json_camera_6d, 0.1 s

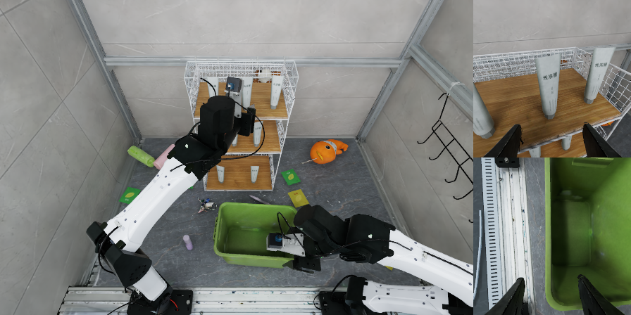R 140 267 654, -49 47 74, 8 -81 58, 55. L 12 -144 663, 31 -62 72, 95 24 -21, 61. Camera 883, 0 -65 -76
{"right": {"position": [0.140, 0.267, 0.654], "rotation": [-0.870, -0.340, -0.356, 0.082, -0.813, 0.576], "gripper": 0.055}, "left": {"position": [0.012, -0.144, 0.663], "rotation": [0.046, -0.750, -0.660, 0.949, 0.239, -0.206], "gripper": 0.061}}

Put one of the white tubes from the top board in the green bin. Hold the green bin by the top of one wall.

{"right": {"position": [0.131, 0.274, 0.667], "rotation": [-0.862, -0.347, -0.370, 0.084, -0.817, 0.570], "gripper": 0.054}, "left": {"position": [0.024, -0.166, 0.692], "rotation": [0.048, -0.750, -0.660, 0.948, 0.243, -0.208], "gripper": 0.060}}
